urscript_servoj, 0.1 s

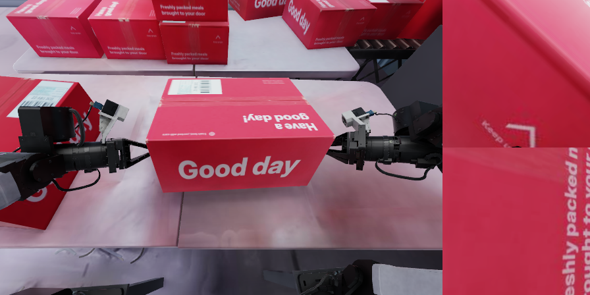R joints -25 88 62 -60 -60 -2, 305 -287 173, 39 77 -50, -12 -49 -86, 0. L joints -4 80 45 -10 61 -5, 310 139 179, 28 -89 -35, -58 -45 67, 0. Camera 69 -4 555, 54 -6 -84, -6 -100 3
servoj([-0.4295, 1.5341, 1.0754, -1.0444, -1.0461, -0.0417]) # right
rq_move(255) # right
servoj([-0.0691, 1.4029, 0.7818, -0.1709, 1.0568, -0.0875]) # left
rq_move(255) # left

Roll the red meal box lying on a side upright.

servoj([-0.4017, 1.5855, 1.0525, -1.2289, -1.2601, -0.0445]) # right
servoj([-0.1282, 1.3491, 0.7384, -0.1061, 1.1774, -0.0855]) # left
